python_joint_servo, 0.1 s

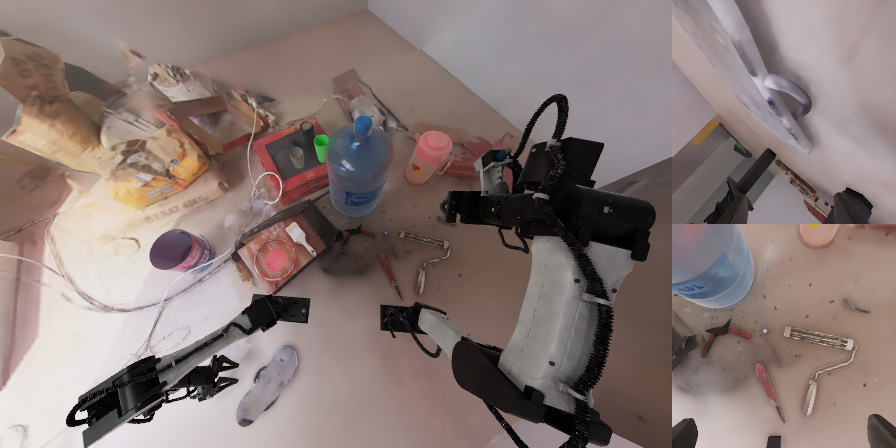R joints -12 77 98 -83 -7 -12, 279 -269 513, 48 2 -87, 3 -100 -1, 94. L joints 128 154 91 -70 -32 -24, -239 388 91, -6 -79 -61, 63 45 -63, 51. Camera 49 15 936, 36 5 -93, 8 -100 -3
right.servo_j([-0.211, 1.340, 1.710, -1.448, -0.123, -0.207])
right.gripper.move(0.094)
left.servo_j([2.238, 2.688, 1.588, -1.230, -0.561, -0.424])
left.gripper.move(0.051)

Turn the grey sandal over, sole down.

left.servo_j([2.287, 2.796, 1.763, -1.222, -0.847, -0.698])
